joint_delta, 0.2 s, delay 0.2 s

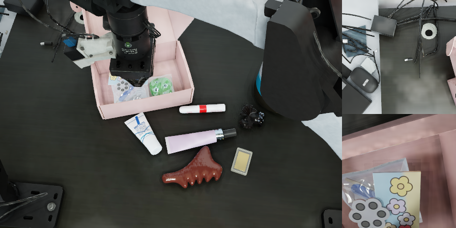R joints 60 145 135 -79 0 -32, 244 113 36, 1 0 -100, 100 4 1, 26. L joints 12 77 97 -84 6 11, 274 351 297, 46 -1 -89, 0 -100 1, 92. Camera -98 19 556, 46 4 -89, 9 -100 0

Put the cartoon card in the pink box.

R500493451531497497474
